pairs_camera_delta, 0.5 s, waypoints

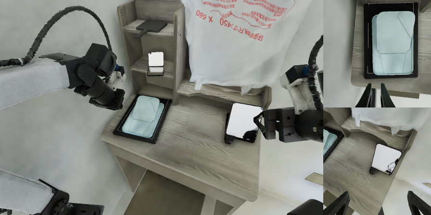R 277 27 406, -4 -5 100, 99 -10 4, 86. L -154 -6 590, 18 33 93, 95 19 -25, 15. Camera 553, -4 -70 -71

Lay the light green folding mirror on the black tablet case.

R: position x=+0 y=+0 z=+0 grip=+1 | L: position x=-5 y=+7 z=-7 rotation rx=-1.1 ry=-1.5 rz=+0.0 grip=+1
